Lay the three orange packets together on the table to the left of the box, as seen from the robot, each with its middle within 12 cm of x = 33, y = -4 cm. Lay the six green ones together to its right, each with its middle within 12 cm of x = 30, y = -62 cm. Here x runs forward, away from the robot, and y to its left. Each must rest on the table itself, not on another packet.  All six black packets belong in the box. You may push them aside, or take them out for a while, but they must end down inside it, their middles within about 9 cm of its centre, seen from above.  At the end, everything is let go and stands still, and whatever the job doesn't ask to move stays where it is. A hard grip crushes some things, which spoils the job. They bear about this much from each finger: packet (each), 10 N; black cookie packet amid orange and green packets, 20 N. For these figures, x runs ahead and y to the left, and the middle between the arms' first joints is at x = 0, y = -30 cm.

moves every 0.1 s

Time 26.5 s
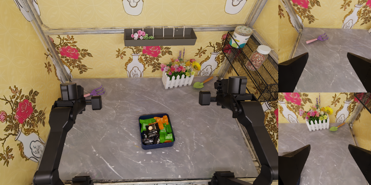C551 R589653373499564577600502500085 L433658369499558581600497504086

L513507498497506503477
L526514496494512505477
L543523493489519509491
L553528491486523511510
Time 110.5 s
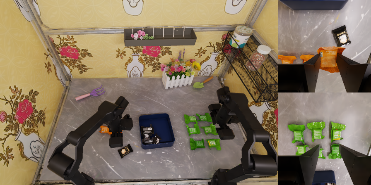C551 R601697345505600500501500400044 L468702343512599499510497401029

L440524498499504503500
L451540498499504503500
L471546498499503502500
L486543499500503502500
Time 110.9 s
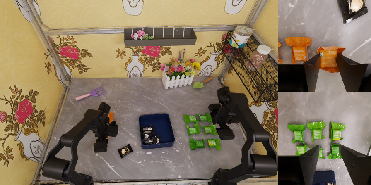C551 R601697345505600500501500400044 L451717342509600497505496400029

L497531500
L498520500
L499509501
L500503499
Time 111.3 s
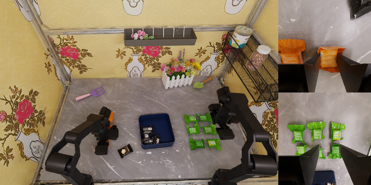C551 R601697345505600500501500400044 L451724342508600497504497400029

hold
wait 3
L500498500501500500515
L500498501501500500515
L500499500500500500508
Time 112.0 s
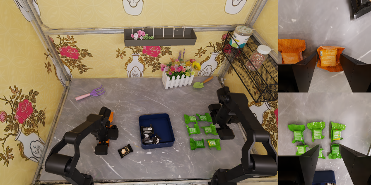C551 R601697345505600500501500400044 L451723342509600498504497400046

hold
hold
hold
L500486501500500500511
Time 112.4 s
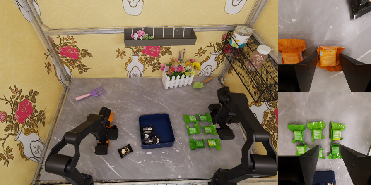C551 R601697345505600500501500400044 L451722342509600498504497400047

L500474500500500500512
L505456497500492499507
L510447494499485499500
L528455488500480500500
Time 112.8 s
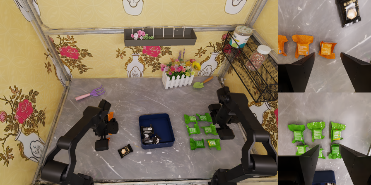C551 R601697345505600500501500400044 L454706341509600498517497401056

L544470481500479500500
L553490476500478499500
L554501476500479499500
L543506480500483500500
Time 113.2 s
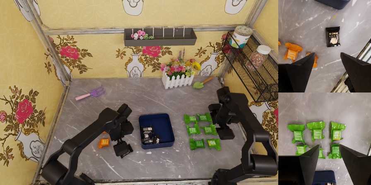C551 R601697345505600500501500400044 L473702332509600501544497410056

L533505486500488500500
L516503493500494500500
L505501498
hold
